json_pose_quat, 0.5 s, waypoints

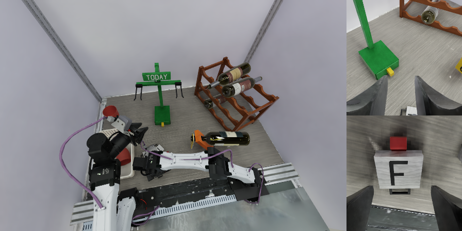R 116 168 26, 19 4 -98, 27 -96 2, 74. L 270 199 305, 71 -69 -8, -70 -72 1, 32. Camera -27 107 824, 53 -8 -84, -17 -99 -1
{"right": {"position": [0.116, 0.168, 0.026], "rotation": [0.005, -0.986, -0.135, -0.096], "gripper": 0.074}, "left": {"position": [0.270, 0.199, 0.305], "rotation": [0.258, 0.683, -0.274, 0.626], "gripper": 0.032}}

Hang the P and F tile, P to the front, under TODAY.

{"right": {"position": [0.119, 0.173, 0.017], "rotation": [0.015, -0.986, -0.131, -0.099]}, "left": {"rotation": [0.258, 0.684, -0.274, 0.625]}}
